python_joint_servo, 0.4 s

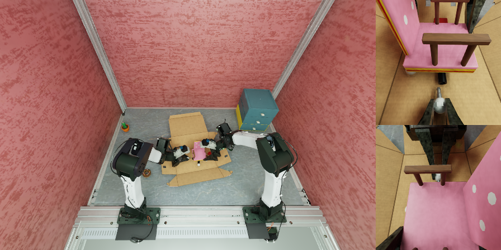R joints 24 115 69 -26 -48 -67, 320 -30 52, -11 76 -64, 99 15 0, 78. L joints -17 108 39 17 49 44, 302 76 21, 15 -84 -51, -98 -18 0, 16. Camera -130 85 869, 64 -2 -77, -1 -100 2
right.servo_j([0.412, 1.999, 1.209, -0.460, -0.846, -1.162])
right.gripper.move(0.078)
left.servo_j([-0.298, 1.885, 0.678, 0.303, 0.861, 0.776])
left.gripper.move(0.016)

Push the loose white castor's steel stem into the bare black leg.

right.gripper.move(0.072)
left.servo_j([-0.291, 1.881, 0.657, 0.323, 0.892, 0.789])
left.gripper.move(0.002)
